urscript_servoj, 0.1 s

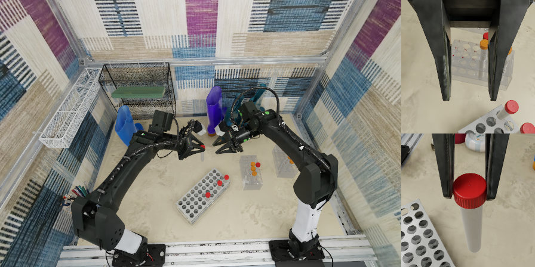R joints 22 109 105 -65 -61 -68, 326 -11 258, -19 87 -46, 98 20 -1, 35. L joints -22 87 83 -44 46 38, 314 53 285, 16 -84 -51, -98 -20 2, 20. Camera -107 58 887, 63 -1 -78, -3 -100 -1
servoj([0.3847, 1.9060, 1.8291, -1.1427, -1.0569, -1.1833]) # right
rq_move(159) # right
servoj([-0.3787, 1.5109, 1.4498, -0.7698, 0.8089, 0.6648]) # left
rq_move(199) # left

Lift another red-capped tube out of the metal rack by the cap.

servoj([0.4760, 1.9333, 1.8837, -1.1155, -0.9010, -1.0787]) # right
rq_move(156) # right
rq_move(211) # left
